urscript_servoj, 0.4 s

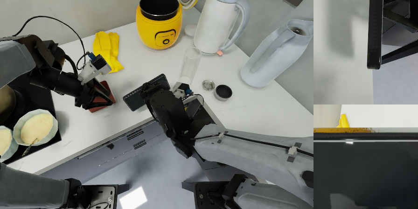R joints 46 86 31 30 20 88, 323 14 113, 84 36 -41, -29 -34 -89, 73. L joints 9 98 72 -72 46 69, 292 152 138, 1 -72 -69, -84 -38 38, 51. Camera 53 0 549, 46 -2 -89, -2 -100 1
servoj([0.7951, 1.5088, 0.5397, 0.5156, 0.3477, 1.5351]) # right
rq_move(53) # right
servoj([0.1536, 1.7095, 1.2610, -1.2618, 0.8004, 1.2030]) # left
rq_move(114) # left

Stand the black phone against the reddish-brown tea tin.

rq_move(90) # right
servoj([0.1628, 1.6730, 1.2308, -1.2634, 0.8650, 1.1975]) # left
rq_move(116) # left
